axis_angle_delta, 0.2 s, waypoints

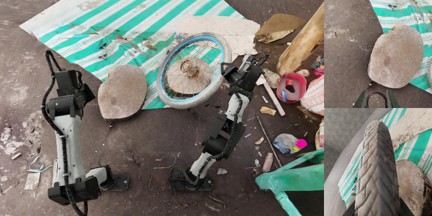R 492 -368 297, 94 25 -23, 1 -69 -73, 42. L 295 267 335, 66 18 -72, 48 -85 22, 24. Camera -146 -44 981, 50 -2 -86, 0 -100 2

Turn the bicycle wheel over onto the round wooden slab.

right position: 1.9 1.7 -0.2; rotation: -0.01 -0.61 0.79 11.4; gripper: 0.0
left position: 2.9 -2.5 1.5; rotation: 0.01 -0.96 -0.30 8.0; gripper: 1.4
